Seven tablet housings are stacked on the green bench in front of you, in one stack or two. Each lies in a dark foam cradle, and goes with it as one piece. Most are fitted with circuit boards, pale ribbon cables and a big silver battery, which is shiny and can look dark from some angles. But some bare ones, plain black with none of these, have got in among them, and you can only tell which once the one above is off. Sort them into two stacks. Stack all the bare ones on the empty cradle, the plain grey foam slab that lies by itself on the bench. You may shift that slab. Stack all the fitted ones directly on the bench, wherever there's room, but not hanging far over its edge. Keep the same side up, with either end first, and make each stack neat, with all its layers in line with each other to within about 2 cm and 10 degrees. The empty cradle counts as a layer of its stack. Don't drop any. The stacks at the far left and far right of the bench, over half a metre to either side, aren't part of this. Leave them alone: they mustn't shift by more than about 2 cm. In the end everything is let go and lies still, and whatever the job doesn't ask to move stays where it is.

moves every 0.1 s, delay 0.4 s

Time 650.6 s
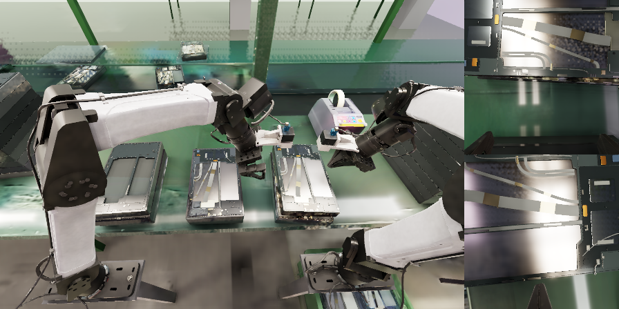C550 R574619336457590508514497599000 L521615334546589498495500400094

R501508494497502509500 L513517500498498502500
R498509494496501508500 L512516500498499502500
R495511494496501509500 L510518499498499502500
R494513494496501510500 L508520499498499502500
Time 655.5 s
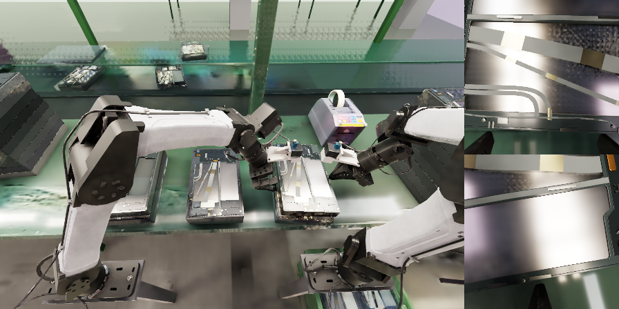C550 R578631333453588509521502598000 L532630332553585495495497400094

R484491497499500510500 L521483500503504489500
R483490496499500511500 L526476500505504487500
R481489495498500512500 L526476500504504487500
R479488495498500513500 L525477502504504487500
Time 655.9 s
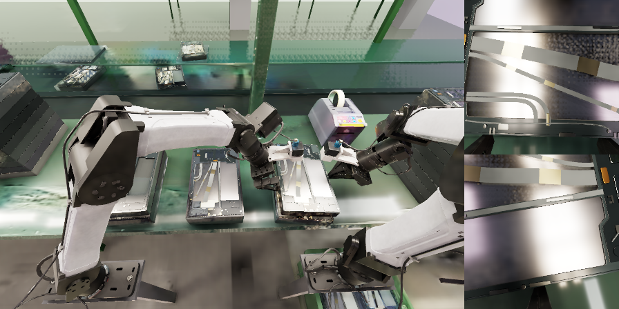C550 R576630334449586510522502598000 L533629332555583495494497400094

R477487494498500514500 L524477503504503487500
R475487493497500515500 L524477503504503487500
R473486493497500516500 L524477503504503487500
R471485492497500517500 L524477503504503487500
R469484491496500518500 L524477503505503487500
R467483490496500519500 L524477503505503487500
R467477490496500520500 L524472506506502487500
R466470490496501521500 L524467509507502487500
R464463489496501521500 L523461509507502487500
R463459488495501521500 L522456509507502488500
R461456488495501522500 L520449509507502488500
R459455488494501522500 L518444509507502487500
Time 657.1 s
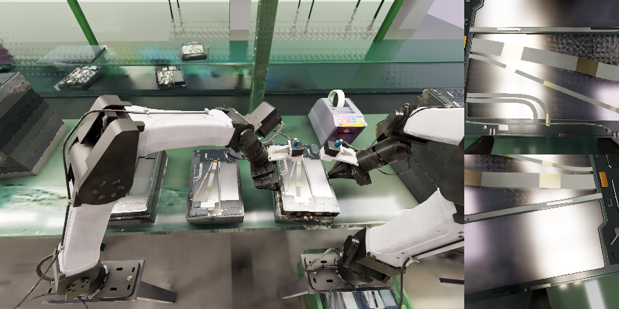C550 R576629334449585510522502598000 L533629332556583494494497400094

R453459489495501522500 L511447507508503487500
R448463491495501522500 L505452506508503487500
R439470491495500522500 L497458506508504486500
R432476491495499522500 L492465506509504485500
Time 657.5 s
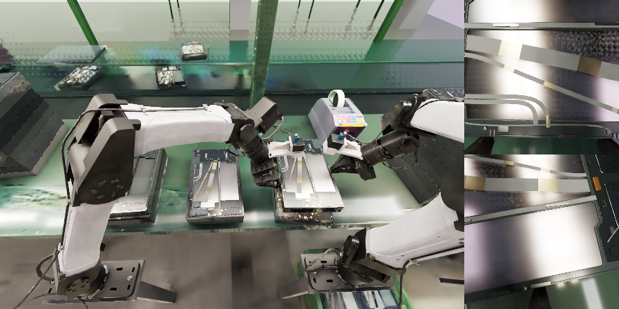C550 R575623335449585512523500597000 L533625333556583494494497400094

R428480491495498522500 L486473506508504487500
R429483493496498521500 L486477506509504487500
R432485495497498519500 L486480507508504488500
R434485496498498518500 L484482507508504488500
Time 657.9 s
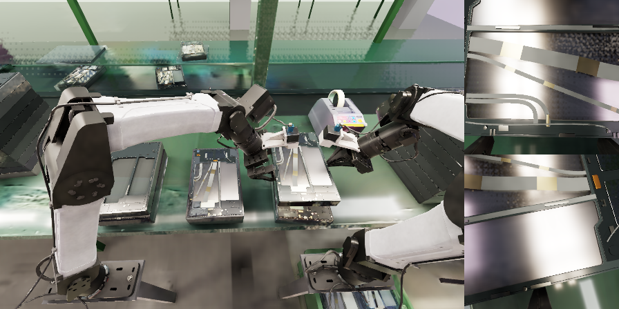C550 R569617336449585513522498597000 L526618334557582495495497400094

R436485497498498518500 L484484506507504489500
R437485498498497517500 L483487504507504490500
R438485500499496516500 L483489503506504491500
R437484502500496515500 L481490502505505492500
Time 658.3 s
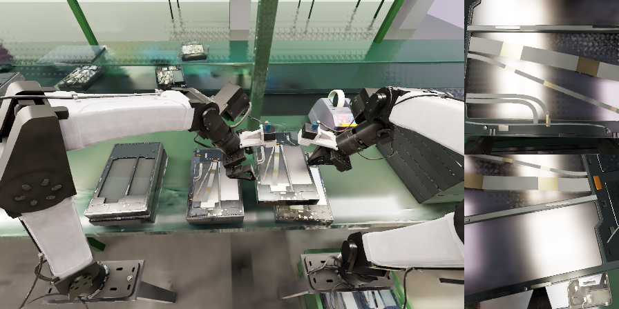C550 R553616337447584512520499598000 L511617333556583495497496400094

R437484503501495514500 L480491501504505492500
R436483504501495514500 L477492499503505492500
R435483505501495514500 L475493498502504493500
R434482506501495514500 L474493498502504493500
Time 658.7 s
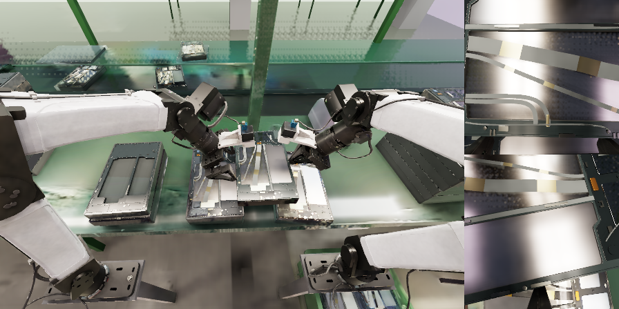C550 R542615337446583511519499598000 L499617333556583496499496400094

R433481508503494514500 L474493498502504493500
R432480508503494514500 L473494497502504493500
R433482507504494515500 L476497498502504493500
R434484506504493515500 L479499499502504493500
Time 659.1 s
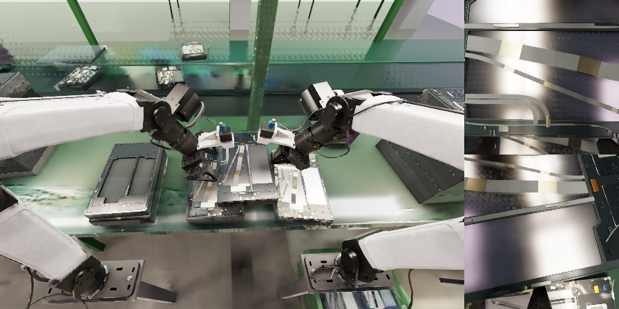C550 R529615337445583510517500598000 L486617332556583496500496400094

R441491504504493515500 L488505501502504492500
R446497503504492515500 L494511504502503492500
R456503502503492514500 L502518503501503492500
R462508502503492514500 L506522503500502493500
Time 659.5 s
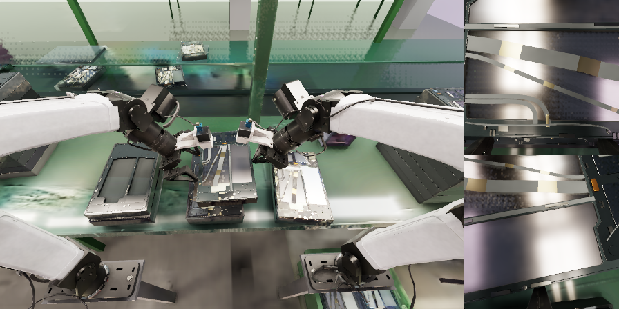C550 R516615338445583509516500599000 L474617332556583498501497400094

R471512500502493512500 L508523502499502494500
R476512499502494510500 L506524500498502496500
R481508499501495508500 L503521499496501498500
R485505499501496506500 L498520497495500501500
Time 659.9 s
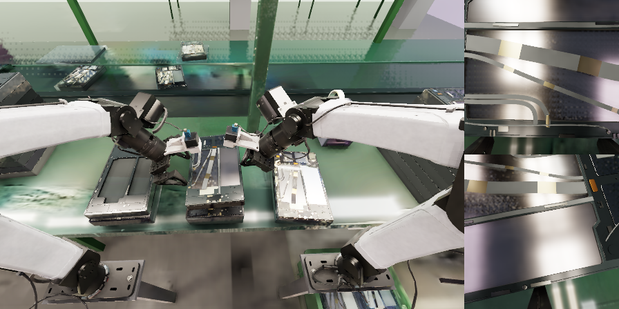C550 R509620338445583508515500599000 L467623332556583499503497400094

R491503499500497504500 L491523495494499506500
R497505499499498501500 L485525493493497511500
R504505500499500497500 L480524493493497514500
R511506500499501494500 L475523492493496517500
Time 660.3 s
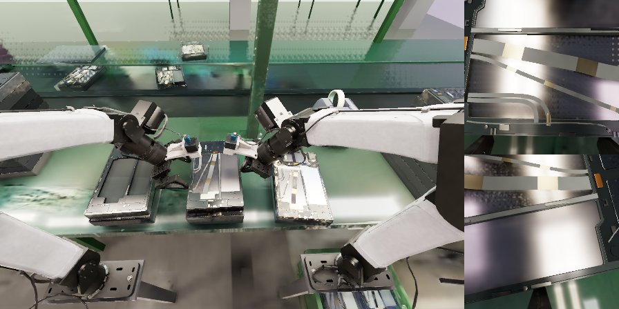C550 R509627337446584507516501599000 L467626332558582499502497400094

R518501500499502491500 L474514493494496517500
R521494502500503489500 L475504493494497517500
R517481505502502492500 L481489494495498513500
R511469507503501496500 L487477494497500509500
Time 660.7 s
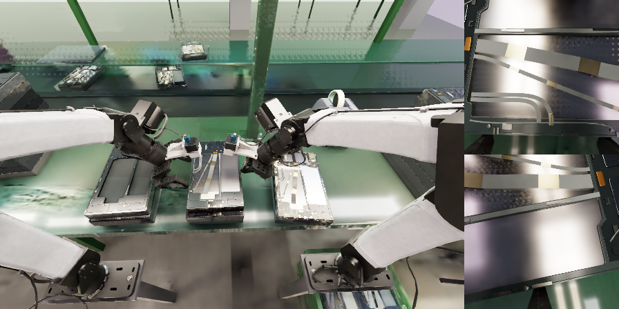C550 R510627337447585507516502599000 L467627333557582500502499400094

R506474507503500498500 L487487490495499509500
R505485506 L485501486492499510500
R505496504 L483515483490499511500
R504499504 L484519483489499511500
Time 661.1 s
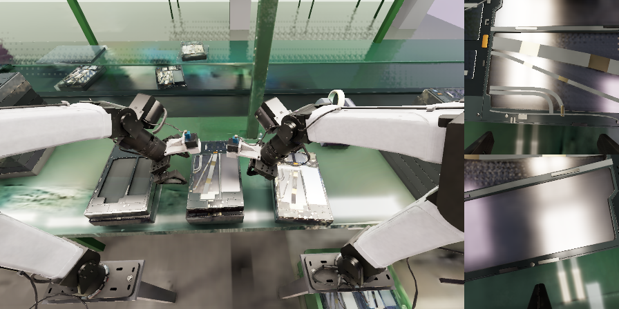C550 R514626335456589505518504598000 L466622336554584504504502400094

R502498506 L484518485490499511500
R501497507503500501500 L485518485490499510500
R500497507503500501500 L486517487491499509500
R499497506 L489515490493499508500
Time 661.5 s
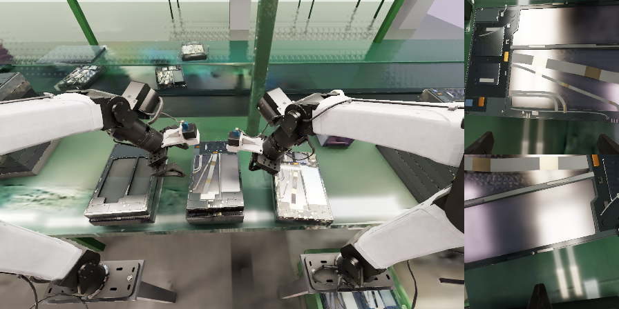C550 R515621335457590505519503598000 L466616337555583507504506400094

R498497505 L492511492494500506500
R498497504 L495506495497500503500
R498498503 L498502497
R499498502
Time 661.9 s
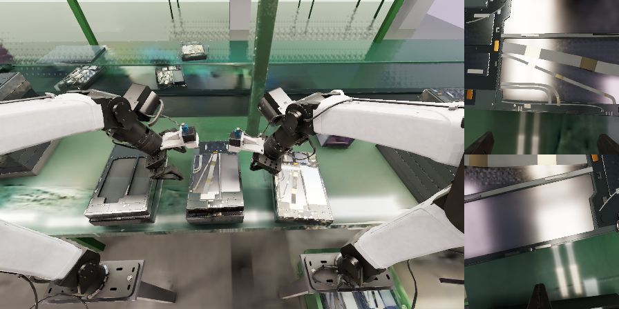C550 R516621336457590506519503598000 L464618335550586503504501400094

hold
hold
hold
hold
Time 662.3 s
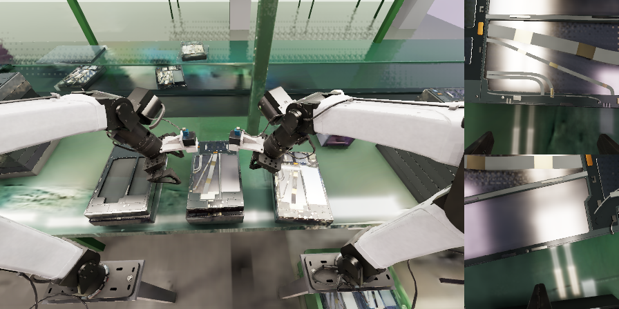C550 R516621337457590507518501598000 L462621333546589500504498400094

R502497499 L503496500500500501500
R504494499 L505492500500500502500
R512491498 L513489500500501504500
R520491496 L521487501500501504500
R529494493498500500500 L530492501499500504500
R534499490 L534498500498499504500
R537504485496499500500 L536502500497498503500
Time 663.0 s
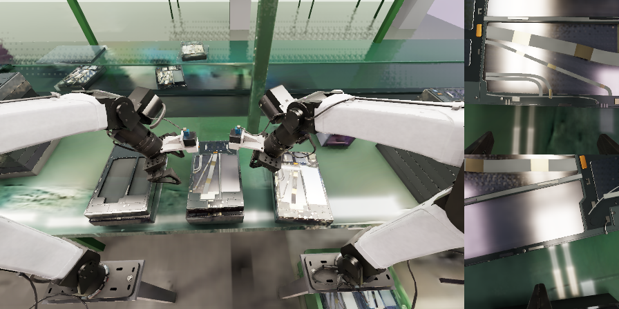C550 R516620338456590508519500598000 L463620333546589500503498400094

R539510481494498499500 L538501502498497502500
R538511479493498499500 L539500505499497501500
R536510481494497500500 L541499506500497500500
R536510480494497501500 L542499507501497499500
